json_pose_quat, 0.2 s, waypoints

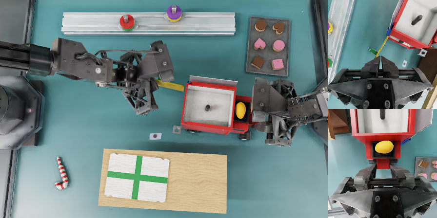R -16 -212 49, 5 41 -91, 99 -13 0, 40. L 63 44 63, 14 -45 -88, -95 -31 1, 0. Camera -167 -9 796, 23 4 -97, 1 -100 -4
{"right": {"position": [-0.016, -0.212, 0.049], "rotation": [0.141, -0.734, -0.646, -0.159], "gripper": 0.040}, "left": {"position": [0.063, 0.044, 0.063], "rotation": [0.147, 0.785, -0.570, 0.195], "gripper": 0.000}}

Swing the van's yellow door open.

{"right": {"gripper": 0.024}, "left": {"position": [0.079, 0.039, 0.068], "rotation": [0.145, 0.799, -0.541, 0.219]}}
